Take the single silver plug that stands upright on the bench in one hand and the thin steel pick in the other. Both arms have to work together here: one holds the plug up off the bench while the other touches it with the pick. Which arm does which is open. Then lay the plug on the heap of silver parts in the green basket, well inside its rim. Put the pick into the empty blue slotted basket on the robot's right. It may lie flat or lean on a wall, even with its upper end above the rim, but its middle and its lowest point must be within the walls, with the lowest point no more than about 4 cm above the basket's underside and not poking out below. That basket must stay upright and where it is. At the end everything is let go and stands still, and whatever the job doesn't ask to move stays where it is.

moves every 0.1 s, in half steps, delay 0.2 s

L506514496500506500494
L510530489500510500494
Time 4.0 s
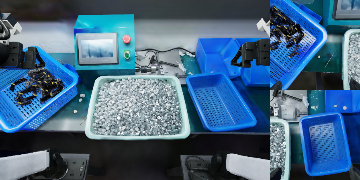C557 R589579325501587549600500497092 L414580325499588547600500502092

L520548479502520501483
L529554472506528500485
L533550471509530499493
L535554472507534498485
L536558474507534498485
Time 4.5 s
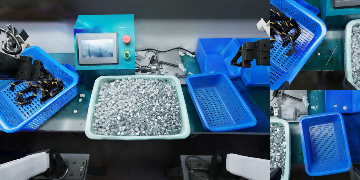C557 R589579325501587549600500497092 L417593321503590544600500492072

L538558475505534497493
L538558475508536496484
L538560475508536496485
L539560473508536496493
L538560475508536496485
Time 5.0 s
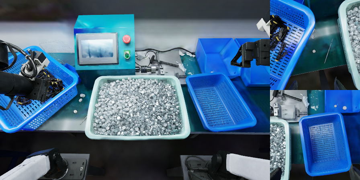C557 R589579325501587549600500497092 L421606315511589543597500476045

L538562475508536496486
L537558477508536496494
L535562482508530496494
L531566489508526496494
L528566491506522496500
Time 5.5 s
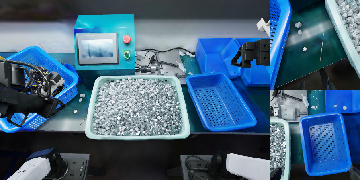C557 R589579325501587549600500497092 L427622309520589541591499458026

L523568493503516497500
L520568498506510496500
L517568499504506495500
L516564497502506494500
L516556497501506496500
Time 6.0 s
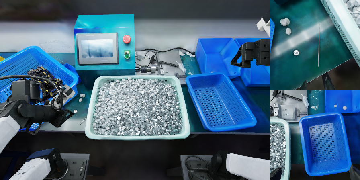C557 R589579325501587549600500497092 L429639308523588541587500450022

L514550496499504496500
L513540498501504496500
L511530499
L511520499
L508516501
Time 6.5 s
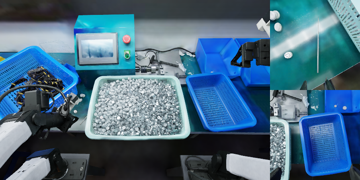C557 R589579325501587549600500497092 L430651307524588541586501449022

L508516503
L508516501
L508516501
L508514501
L508512503
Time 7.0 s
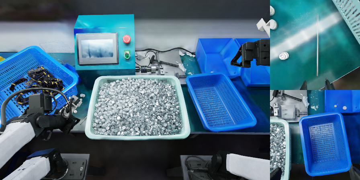C557 R589579325501587549600500497092 L430655307524588541586500449022

L508506503
L508500503
L508498503
L508496503
L508496503
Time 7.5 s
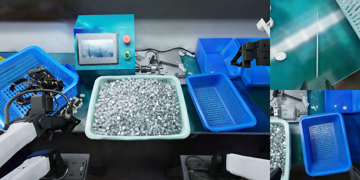C557 R589579325501587549600500497092 L430657307524588540586500449022

L508496503
L508496503
L508496503
L508496503
L508496503
L508496503
L507496504
L505496504
L503498503
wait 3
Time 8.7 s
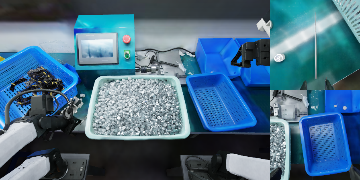C557 R589579325501587549600500497092 L431656307525588541585500448022

hold
L503510505
L506520508
L506532506496500499495
L506536502492498497495
L504532501492496497500
L503522499494496498500
L501520496494496498500
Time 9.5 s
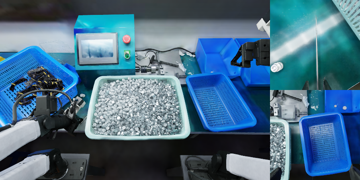C557 R589579325501587549600500497092 L432660310526587542584501446018

L501520498
L501522496
L499518496
L497518495
L497520495
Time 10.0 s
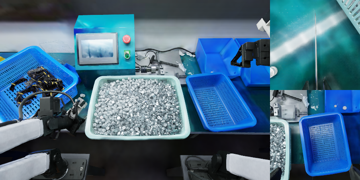C557 R589579325501587549600500497092 L433664310527587542585499447018

L497516495
L498512493
L497506497
L497506497
L497506497
